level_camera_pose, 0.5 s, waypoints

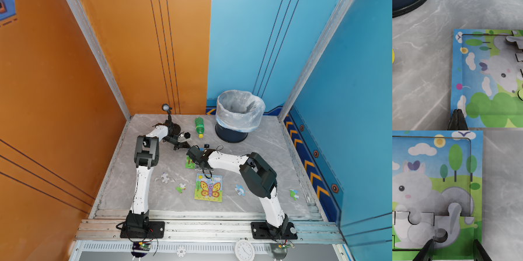R 47 872 451, 6 91 41, 99 -1 -13, 40. L -53 879 588, 81 58 -10, -11 -1 -99, 0. Camera 897, 0 77 64, 100 1 0
R512718363506591541599499487040 L487720397581558490489499401000

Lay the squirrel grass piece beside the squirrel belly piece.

R511718363505591541599500488037 L486723396578561489489496401000
